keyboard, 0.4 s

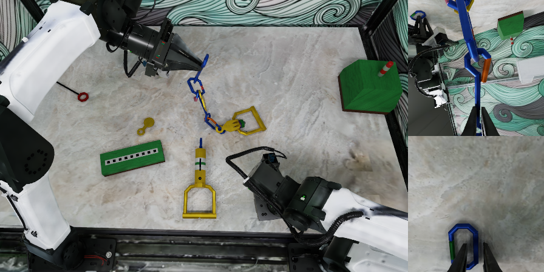R 157 682 133, -4 97 22, 99 1 14, 18. L -24 421 354, 90 37 -21, 31 -22 93, 6. Camera 698, -2 91 42, 100 2 0

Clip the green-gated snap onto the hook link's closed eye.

R> r9 x18 L> x6
